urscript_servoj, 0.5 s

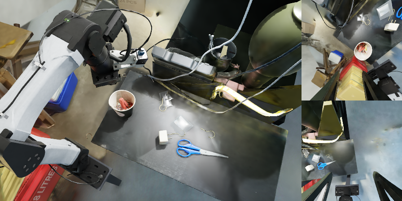R joints -14 76 99 -84 -5 -11, 273 -313 309, 48 -3 -88, -3 -100 1, 92. L joints -3 80 87 -86 -2 46, 255 254 229, 20 3 -98, -73 -66 -16, 51. Camera 25 -6 814, 34 19 -92, 48 -88 -1
servoj([-0.2436, 1.3335, 1.7198, -1.4623, -0.0924, -0.1973]) # right
rq_move(0) # right
servoj([-0.0470, 1.3881, 1.5114, -1.4974, -0.0376, 0.8030]) # left
rq_move(114) # left

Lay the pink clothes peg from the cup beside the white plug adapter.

servoj([-0.1948, 1.4273, 1.4171, -1.4710, -0.1487, 1.0800]) # left
rq_move(163) # left
